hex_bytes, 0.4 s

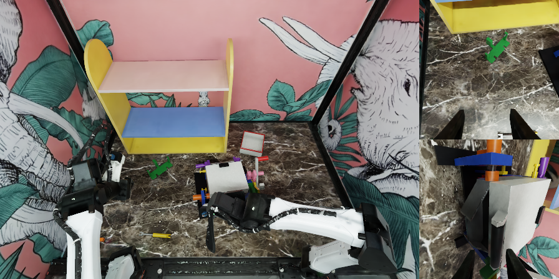R 73 710 309, -10 76 64, -13 -64 75, 34. L -301 657 349, 7 77 64, 99 0 -10, 50. Camera 878, 0 77 64, 100 0 0

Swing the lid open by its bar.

8028097FD80480180AA02800800800800800800769
